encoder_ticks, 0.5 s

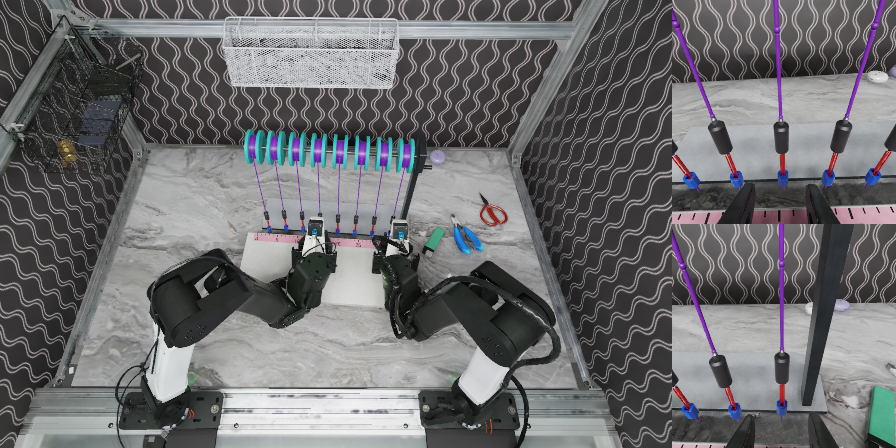R joints 37 98 22 60 39 10, 362 -166 106, 98 -5 -21, -5 -100 0, 31. L joints -54 115 46 51 -46 -12, 374 12 99, 97 -9 -21, -9 -100 -2, 32. Camera -138 -21 921, 55 -1 -83, 0 -100 1
2474,3158,2299,2734,2487,2157,31,1436,3352,2573,2632,1526,1912,32

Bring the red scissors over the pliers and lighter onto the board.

2480,3140,2297,2711,2501,2172,32,1432,3329,2573,2618,1514,1910,32
